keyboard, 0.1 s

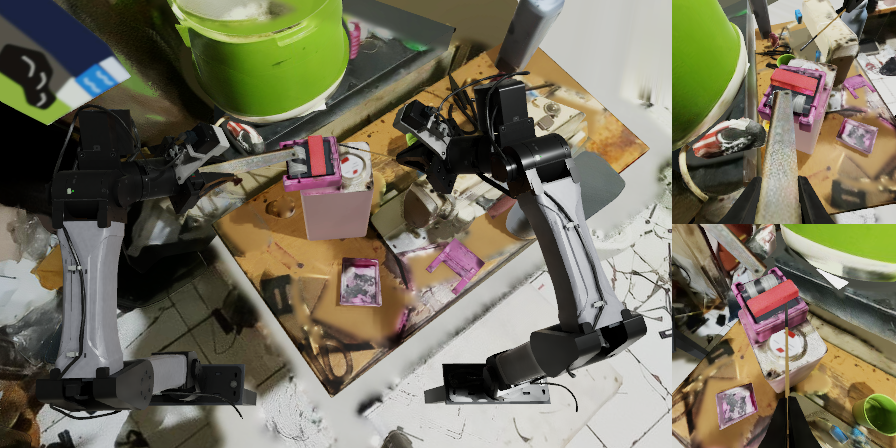R 113 714 401, -74 61 29, 37 0 93, 2. L -181 700 372, 70 57 43, 44 12 -89, 27. Camera 1051, 0 93 37, 100 0 0

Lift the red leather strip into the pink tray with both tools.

R> x2 L> x26
